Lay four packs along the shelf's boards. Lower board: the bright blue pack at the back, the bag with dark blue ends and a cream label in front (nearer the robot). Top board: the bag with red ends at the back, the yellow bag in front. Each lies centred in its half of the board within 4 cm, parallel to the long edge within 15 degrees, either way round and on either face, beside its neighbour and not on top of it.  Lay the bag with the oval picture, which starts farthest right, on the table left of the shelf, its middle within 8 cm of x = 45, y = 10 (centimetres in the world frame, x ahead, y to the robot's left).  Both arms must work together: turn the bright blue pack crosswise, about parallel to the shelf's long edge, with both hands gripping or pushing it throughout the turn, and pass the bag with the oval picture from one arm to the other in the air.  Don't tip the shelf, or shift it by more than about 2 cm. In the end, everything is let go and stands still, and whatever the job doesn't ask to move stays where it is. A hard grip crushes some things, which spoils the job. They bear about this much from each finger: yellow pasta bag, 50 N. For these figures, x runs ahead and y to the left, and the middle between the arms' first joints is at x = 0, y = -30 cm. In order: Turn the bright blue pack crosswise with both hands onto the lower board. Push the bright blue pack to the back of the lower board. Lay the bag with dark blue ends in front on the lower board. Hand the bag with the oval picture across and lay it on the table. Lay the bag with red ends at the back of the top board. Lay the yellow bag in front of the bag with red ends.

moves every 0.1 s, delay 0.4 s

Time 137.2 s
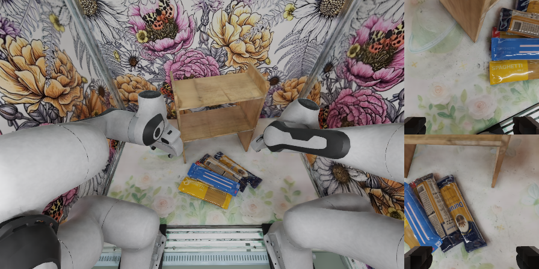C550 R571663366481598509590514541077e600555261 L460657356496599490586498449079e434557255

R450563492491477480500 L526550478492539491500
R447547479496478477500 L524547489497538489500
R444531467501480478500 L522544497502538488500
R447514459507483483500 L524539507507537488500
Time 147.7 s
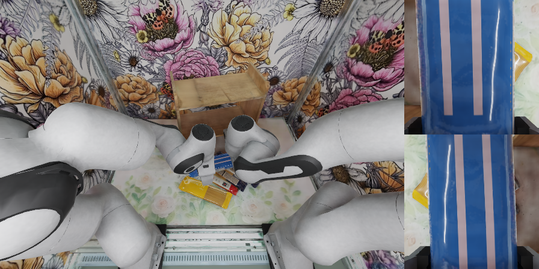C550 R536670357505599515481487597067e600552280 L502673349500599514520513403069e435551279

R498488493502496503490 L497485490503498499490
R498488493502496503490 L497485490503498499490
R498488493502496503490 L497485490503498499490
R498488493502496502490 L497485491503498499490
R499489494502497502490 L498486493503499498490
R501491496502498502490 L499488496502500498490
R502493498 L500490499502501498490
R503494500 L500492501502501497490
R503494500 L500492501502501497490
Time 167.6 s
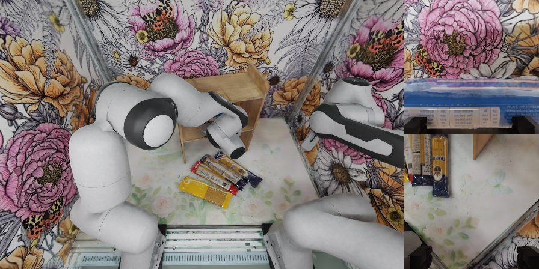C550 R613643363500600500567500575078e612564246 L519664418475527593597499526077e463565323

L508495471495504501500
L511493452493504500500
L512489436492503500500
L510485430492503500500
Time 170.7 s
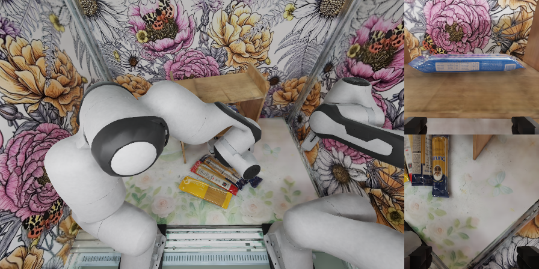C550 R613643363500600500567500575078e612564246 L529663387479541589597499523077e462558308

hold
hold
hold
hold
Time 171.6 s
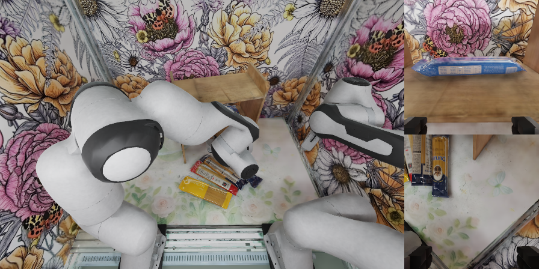C550 R613643363500600500567500575078e612564246 L527661387480541589598500522077e460557305

L496514497492494501500e504503506
L494519496489491501500e506504509
L494524495486489500500e508505511
L496528493483488500500e510507514
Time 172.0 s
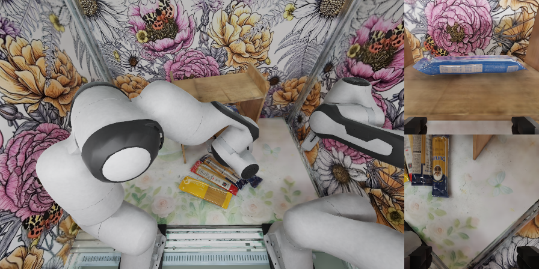C550 R613643363500600500567500575078e612564246 L527662386479542588597500523077e460557305

L499532491481487499500e512509516
L502535489479486499500e515511519
L505538488477485498500e518513522
L508540487476484497500e520514523
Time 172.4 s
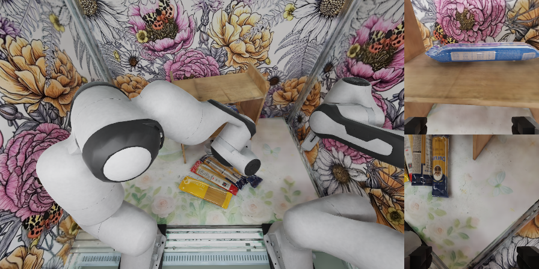C550 R613643363500600500567500575078e612564246 L523666383470552580595504532077e461557305

L510541486475484496500e522515523
L513540486476484495500e523516523
L515539486476484494500e524517522
L518537486477485494500e525517520
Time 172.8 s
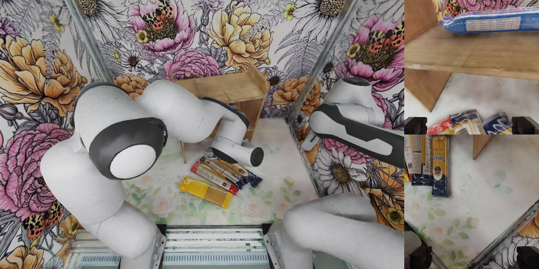C550 R613643363500600500567500575078e612564246 L521674377461569561589510545077e462558306

L520535488478485493500e526518519
L522533490480486492500e527518517
L524531493482486492500e527518516
L524529495484487492500e527518514
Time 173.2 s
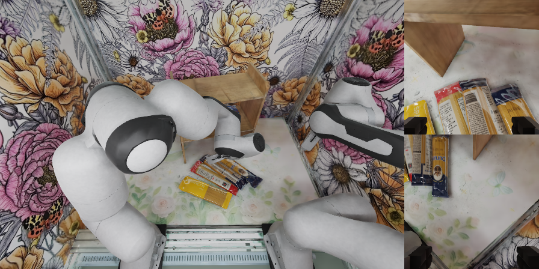C550 R613643363500600500567500575078e612564246 L522682371459585533581517556077e465560310

L524526498486487492500e526518513
L524525500488488492500e526518511
L522523502489489493500e525517510
L520521504491491494500e524516508
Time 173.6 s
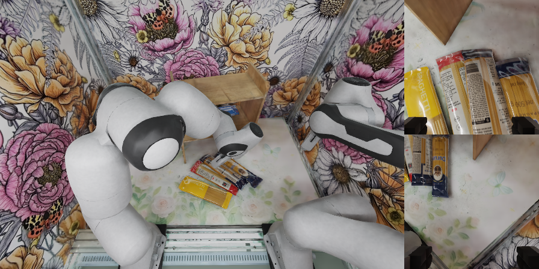C550 R613643363500600500567500575078e612564246 L527688366466593510575521563077e469562312

L518520505493492495500e523516507
L516518505495494496500e521515506
L514517505496496498500e519513506
L510516504498497500500e517512505
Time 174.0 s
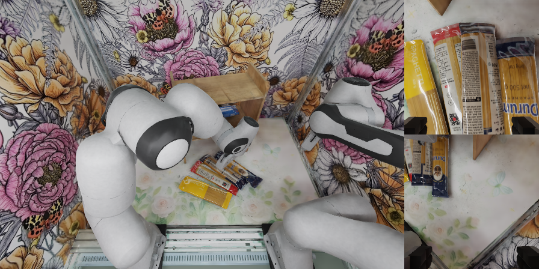C550 R613643363500600500567500575078e612564246 L533692365477597492568522570077e472564314

L507515503e515511505
L505515502
L504514502
L504514502499501503500
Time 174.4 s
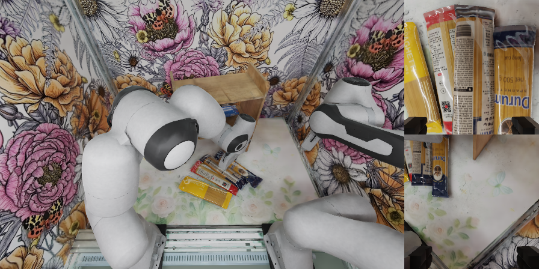C550 R613643363500600500567500575078e612564246 L537693365487598484564521574077e475566315

L504514502499501503500
L504514501499501503500
L504514501499501503500
L503514501499501503500
L503514501499501503500
L503514501499501503500
L503514501499501503500
L503514501499501503500
L503513501499501503500
L503509501
L502505501
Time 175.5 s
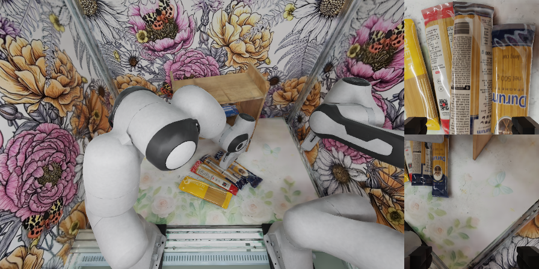C550 R613644363500600500567500575078e612564246 L538694366488598483563521575077e476567315

hold
L499497501
L499497500
L498497500
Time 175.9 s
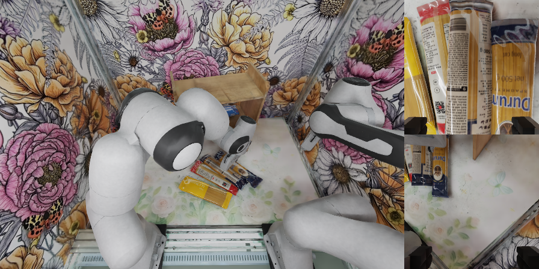C550 R613644363500600500567500575078e612564246 L539697366486598483564522574077e478569316

L498497499
L498497499
L498497499
L498497499
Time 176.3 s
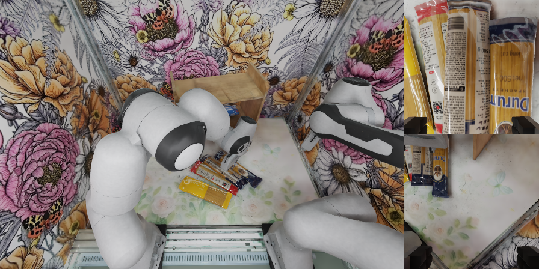C550 R613644363500600500567500575078e612564246 L539698366486598483564522574077e479569316

L498497499
L498497499
L499497499
L499497499
L500498499
L499498499
L499498499
L499503498
L499509496
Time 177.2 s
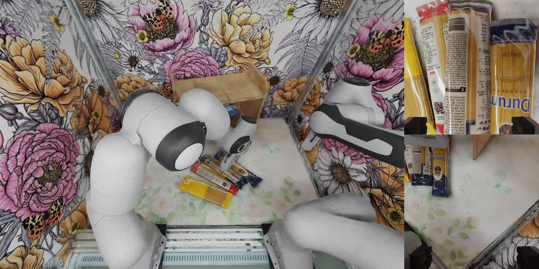C550 R613643363500600500567500575078e612564246 L539697366485597483563523574077e479569316

L500522492500501501500
L500534489
L500539489499501501500
L501539492
L501533495
L503526499
L504518501
L505513501
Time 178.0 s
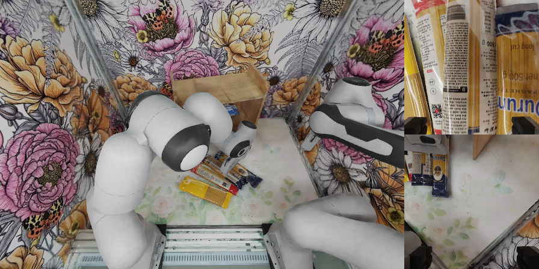C550 R613643363500600500567500575078e612564245 L539704363483597481564526573077e482572317

L505512501
L505512501
L508512503
L511512504
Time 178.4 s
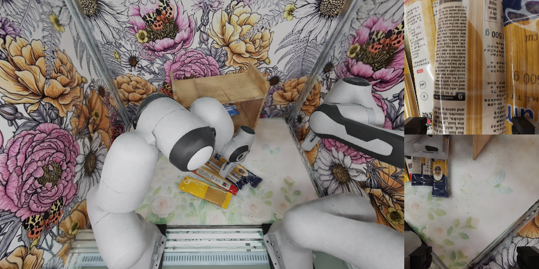C550 R613643363500600500567500575078e612564245 L538710362482596481564527572077e485575319

L516512506
L521511508
L524511509
L525511508
L525511507
L525510507
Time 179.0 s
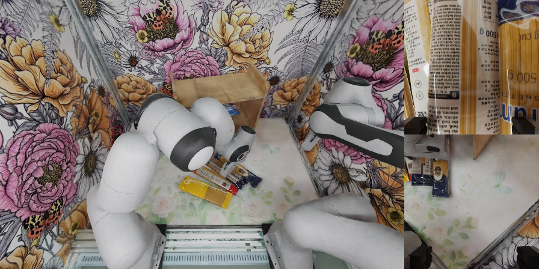C550 R613643363500600500567500575078e612564245 L539710363483597481564526573077e485575319

L524509507
L525508507
L524507506
L524506506
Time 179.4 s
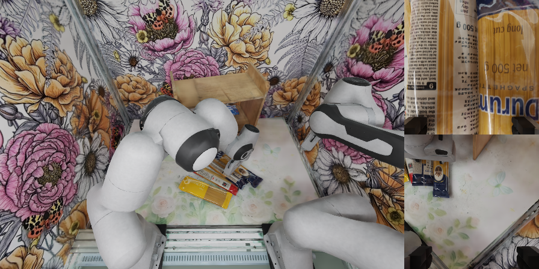C550 R613643363500600500567500575078e612564245 L545711367484597482565524572077e488579321

L520505505
L517503505
L512496503
L507490501
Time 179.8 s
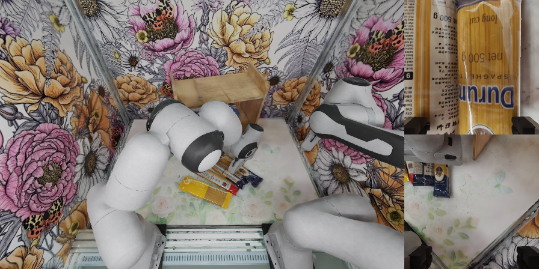C550 R613643363500600500567500575078e612564245 L551712369484597483566524572077e490582322

L500479498
L494471495
L481469490500497500500
L472470486501497500500
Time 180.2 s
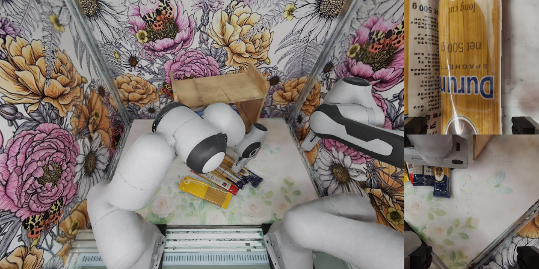C550 R613643363500600500567500575078e612564245 L556713371484597482566524571077e493585324

L464474483501497500500
L466479484
L468483486
L472485488
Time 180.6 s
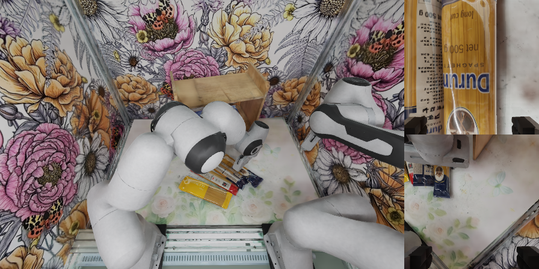C550 R613643363500600500567500575078e612564245 L557710371484597482566524571077e492584323

L474487490
L477488491
L479488492
L481488493
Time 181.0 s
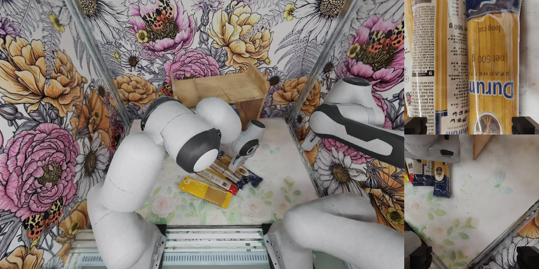C550 R613643363500600500567500575078e612564245 L550706368483597481565525571077e488578320

L481488493
L481488493
L482488494
L484489495
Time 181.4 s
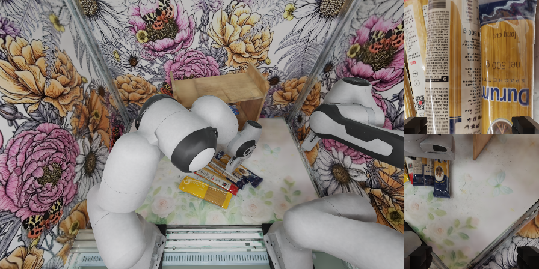C550 R613643363500600500567500575078e612564245 L546705366483597481565525572077e486575319

L487490496
L489491497
L490491497
L490491497
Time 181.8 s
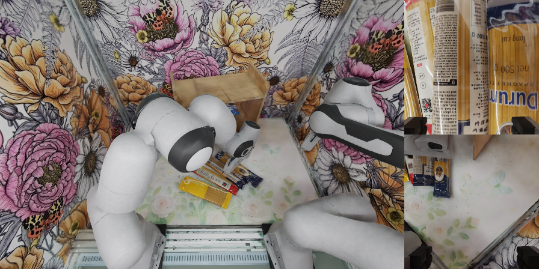C550 R613643363500600500567500575078e612564245 L543704365483597481564525572077e485574318

L490491497
L490491497
L490491497
L490492497
L492494497
L496497497
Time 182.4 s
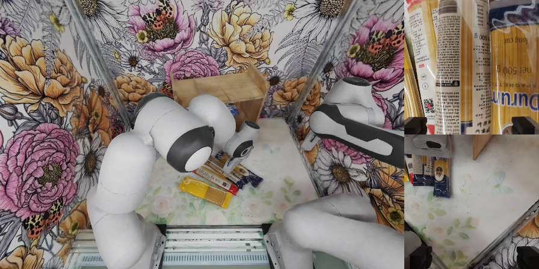C550 R613643363500600500567500575078e612564245 L543704365483597481564525573077e484573318

L499500498
L502502499
L503503500
L503503501
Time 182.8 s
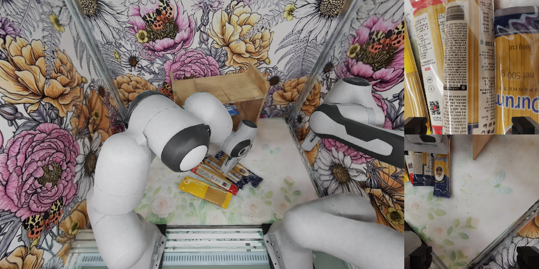C550 R613643363500600500567500575078e612564245 L540702364485597482564523573077e482571317

L503503502
L503503502
L502503502
L502503503
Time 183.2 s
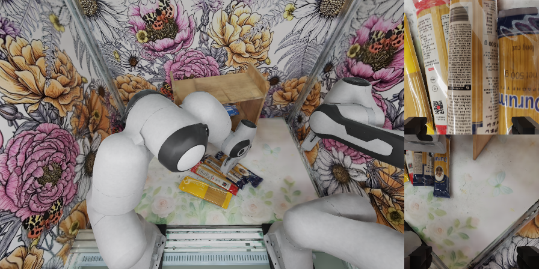C550 R613643363500600500567500575078e612564245 L539701364485597482564523573077e481570316

L502503503
L502503503
L507503501502501499500
L512504500
L526505495503501496500
L537507491504501495500
L532507493504500496500
L537509491504499496500
L543511491504498495500
L542512493504498495500
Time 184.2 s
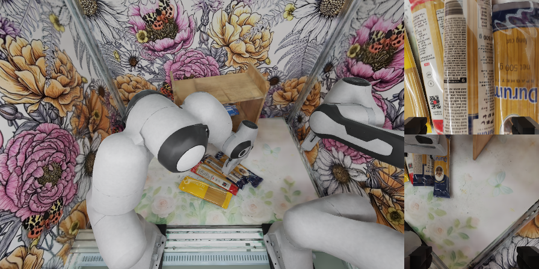C550 R613643363500600500567500575078e612564245 L543700363488598484566519572077e481570316

L548514491504498495500
L551515491504497494500
L547514493503497495500
L544519493503497495500
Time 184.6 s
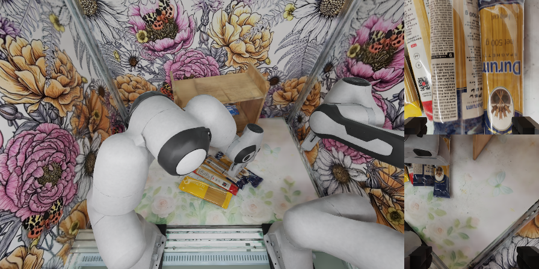C550 R613643363500600500567500575078e612564245 L552700359495599489569512572077e482571315

L541524494503497496500
L531532497502497497500
L523537499501497499500
L516533502
